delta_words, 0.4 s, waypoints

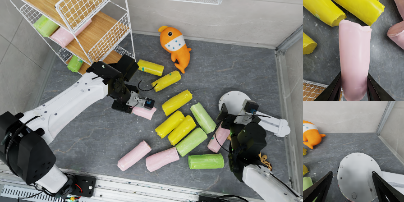R 337 639 181, 22 39 89, 97 -1 -24, 88. L -79 638 191, 24 97 -10, -32 -2 -95, 45. Camera 723, 0 95 32, 100 0 0

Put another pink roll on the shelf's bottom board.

R right 0 L right 1 up 17 away 1 tipaway 1 ccw 1 tipright 1 close 5
